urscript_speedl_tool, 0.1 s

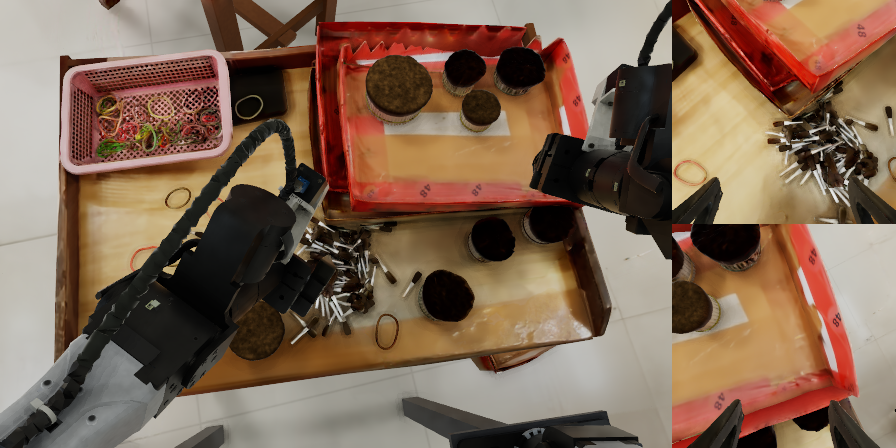R 312 523 229, 13 87 47, 96 0 -27, 63. L -21 549 140, 35 79 50, 82 0 -57, 92. Camera 655, 6 96 28, 100 -6 0

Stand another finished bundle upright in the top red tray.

speedl(in_tool([-0.108, 0.039, -0.026, -0.02, -0.05, 0.01]), a=5) # right
rq_move(85) # right
speedl(in_tool([-0.147, 0.008, -0.067, -0.02, -0.12, 0.03]), a=5) # left
rq_move(0) # left
